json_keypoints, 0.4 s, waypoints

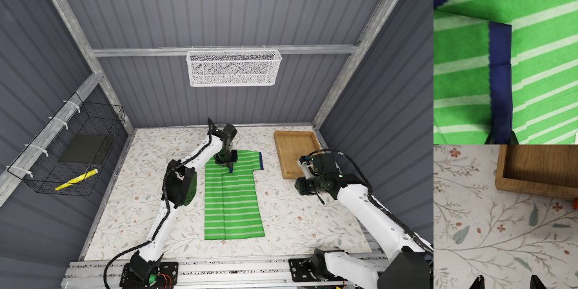R 283 -298 104, 43 3 -90, 8 -100 0, 36. L 428 -15 45, 2 -30 -95, -15 -94 30, 11. Camera -54 60 794, 64 -1 -77, -2 -100 -1
{"right": {"points": [232.0, -302.1, 212.1, 280.7, -270.1, 103.5, 285.4, -325.9, 103.6]}, "left": {"points": [425.4, 20.7, 159.1, 425.8, -30.3, 49.3, 430.4, -0.7, 40.1]}}

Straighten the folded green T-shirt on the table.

{"right": {"points": [231.9, -302.0, 212.0, 280.5, -269.5, 103.4, 285.3, -326.4, 103.5]}, "left": {"points": [426.2, 8.9, 151.3, 429.9, -33.9, 38.8, 432.9, -14.9, 33.4]}}
